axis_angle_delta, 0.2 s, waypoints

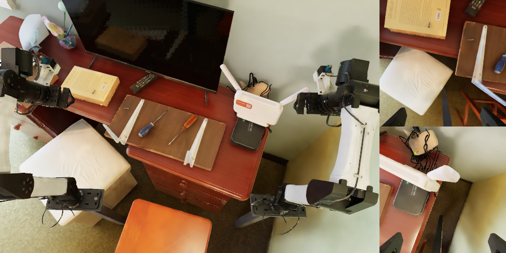R 272 -445 308, 45 1 -89, -1 -100 -2, 95. L 278 402 299, 43 -8 -90, -12 -99 3, 83. Camera -163 -42 962, 47 0 -88, 3 -100 1

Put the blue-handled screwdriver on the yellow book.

left position: 2.0 -5.4 -4.0; rotation: 0.12 0.47 -0.87 7.4; gripper: 6.8
